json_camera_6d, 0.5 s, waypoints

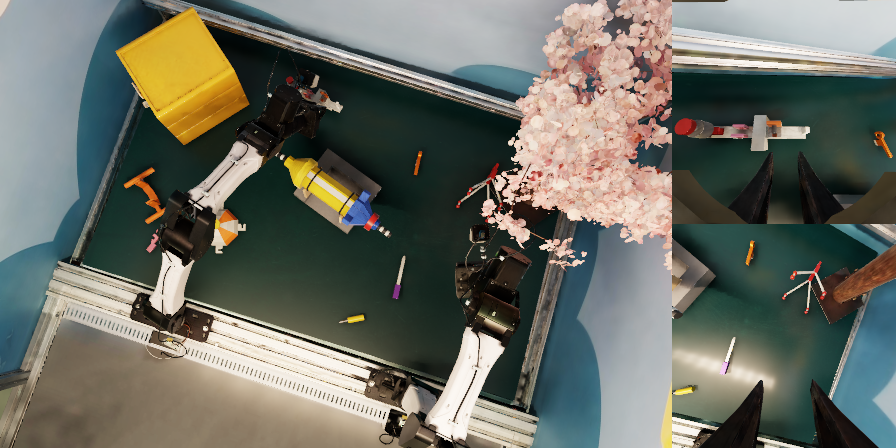R 300 91 1185, 9 -29 95, 99 -7 -12, 48. L -47 -286 1364, 53 -42 74, 83 43 -35, 27. Camera 1404, 0 -13 -99
{"right": {"position": [0.300, 0.091, 1.185], "rotation": [-0.098, -0.956, -0.277, 0.991, -0.068, -0.116], "gripper": 0.048}, "left": {"position": [-0.047, -0.286, 1.364], "rotation": [0.170, -0.795, -0.582, 0.832, 0.433, -0.348], "gripper": 0.027}}

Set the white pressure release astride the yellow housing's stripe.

{"right": {"position": [0.300, 0.090, 1.185], "rotation": [-0.100, -0.956, -0.276, 0.991, -0.070, -0.117], "gripper": 0.049}, "left": {"position": [-0.043, -0.309, 1.386], "rotation": [0.175, -0.804, -0.568, 0.829, 0.432, -0.355], "gripper": 0.027}}
